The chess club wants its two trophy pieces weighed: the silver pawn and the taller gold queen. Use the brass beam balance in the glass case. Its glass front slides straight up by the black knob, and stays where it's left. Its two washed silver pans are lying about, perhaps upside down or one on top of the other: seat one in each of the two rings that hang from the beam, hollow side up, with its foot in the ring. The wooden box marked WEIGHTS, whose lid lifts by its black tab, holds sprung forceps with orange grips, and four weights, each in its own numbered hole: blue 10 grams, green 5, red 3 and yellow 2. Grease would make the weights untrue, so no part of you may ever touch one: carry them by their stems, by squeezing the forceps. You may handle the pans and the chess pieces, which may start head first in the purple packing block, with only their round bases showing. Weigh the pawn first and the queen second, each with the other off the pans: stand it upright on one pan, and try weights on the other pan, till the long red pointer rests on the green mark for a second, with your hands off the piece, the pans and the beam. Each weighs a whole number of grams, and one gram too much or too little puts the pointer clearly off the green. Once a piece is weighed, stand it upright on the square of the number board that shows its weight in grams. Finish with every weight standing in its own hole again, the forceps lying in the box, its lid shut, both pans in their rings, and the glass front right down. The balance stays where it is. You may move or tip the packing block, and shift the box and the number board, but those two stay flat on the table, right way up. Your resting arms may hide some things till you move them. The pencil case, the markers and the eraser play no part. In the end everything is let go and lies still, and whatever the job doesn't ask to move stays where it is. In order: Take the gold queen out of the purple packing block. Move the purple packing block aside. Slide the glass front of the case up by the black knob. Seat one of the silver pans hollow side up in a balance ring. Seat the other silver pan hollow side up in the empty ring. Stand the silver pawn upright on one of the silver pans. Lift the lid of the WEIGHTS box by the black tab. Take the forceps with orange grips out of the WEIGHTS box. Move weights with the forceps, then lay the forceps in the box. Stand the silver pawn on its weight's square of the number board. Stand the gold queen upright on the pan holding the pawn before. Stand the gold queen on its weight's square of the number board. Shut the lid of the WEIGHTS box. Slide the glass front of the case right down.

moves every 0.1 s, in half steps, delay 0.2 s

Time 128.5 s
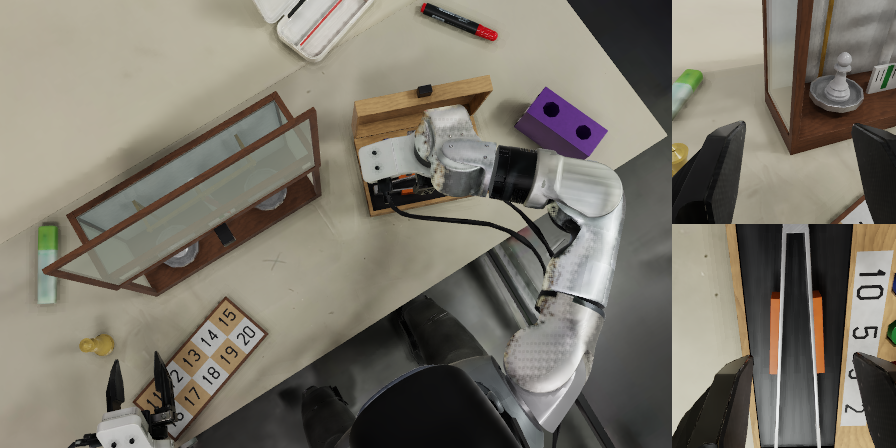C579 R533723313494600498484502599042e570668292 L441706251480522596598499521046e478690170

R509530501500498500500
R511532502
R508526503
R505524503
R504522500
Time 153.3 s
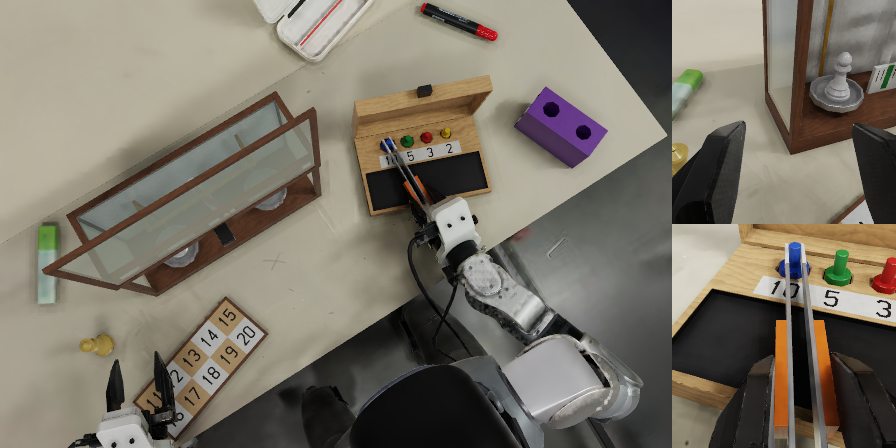C579 R533731309455535582587500548022e589706242 L441706251480522596598499521046e478690170

R490466482498474499490
R485478476498466499490
R481486471498460499490
R477484469498456499490
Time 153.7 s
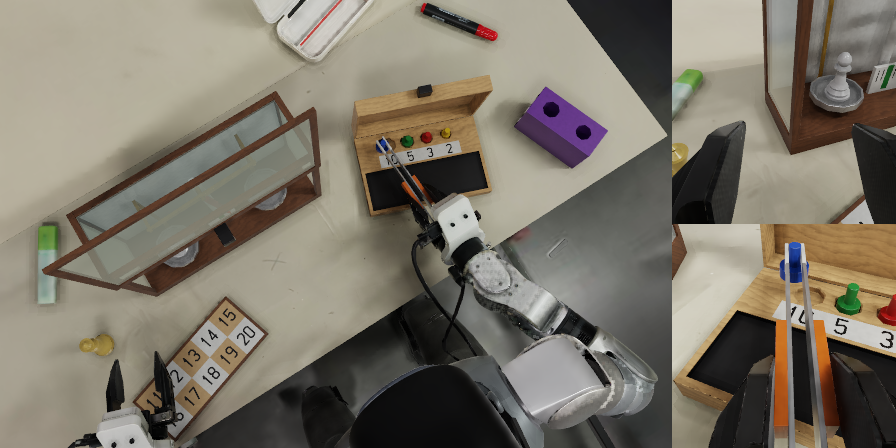C579 R532726307447535577582499557022e592703243 L441706251480522596598499521046e478690170

R476482468499456502490
R477482466497456501490
R475480465497456501490
R476478463497456498490
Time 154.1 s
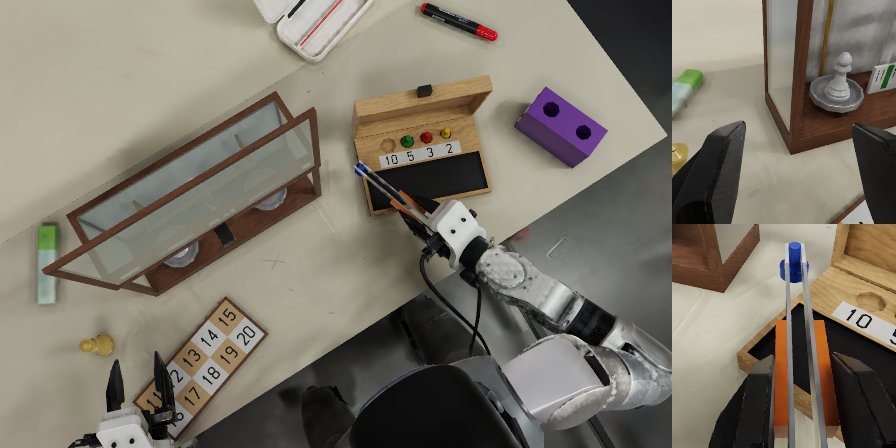C579 R528725302429537560564499577022e596698247 L441706251480522596598499521046e478690170

R461466461493460496490
R449456458492464495490
R460468467492476495490
R455480481495498497490
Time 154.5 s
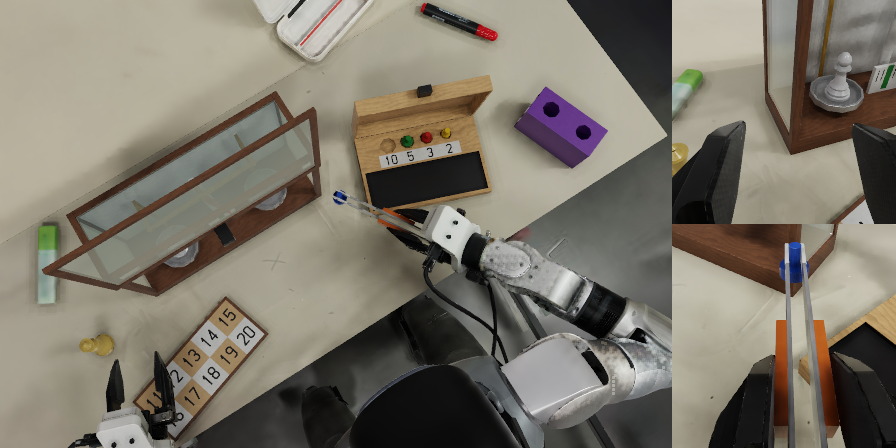C579 R522720295417540538542500591022e598694253 L441706251480522596598499521046e478690170

R443484496497514498490
R428484494497518498490
R429498495496524495490
R429504499499528494490
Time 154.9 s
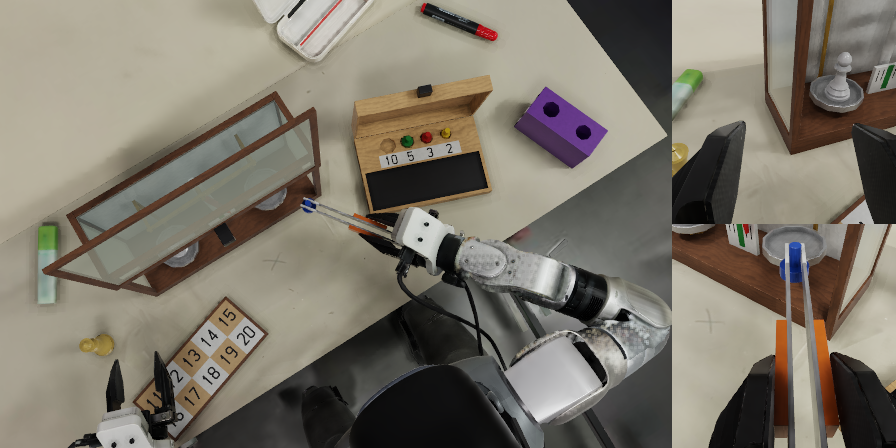C579 R510714293416540538541501591022e590699262 L441706251480522596598499521046e478690170

R435506501500528496490
R446512506502526494490
R457514508502524494490e431520508
R464510512502520497490e444512506
